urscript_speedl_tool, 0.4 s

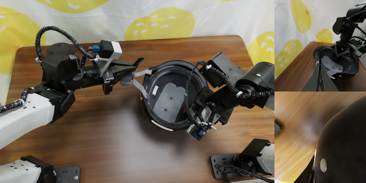R 217 574 203, -20 98 4, -79 -18 58, 26. L -1 458 294, 94 12 32, 32 -1 -95, 5. Camera 674, 3 90 43, 100 -4 0

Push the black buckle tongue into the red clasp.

speedl(in_tool([-0.003, 0.002, 0.001, -0.02, -0.01, 0.02]), a=5) # right
rq_move(146) # right
speedl(in_tool([0.001, 0.001, -0.001, 0.00, 0.01, 0.01]), a=5) # left
rq_move(255) # left
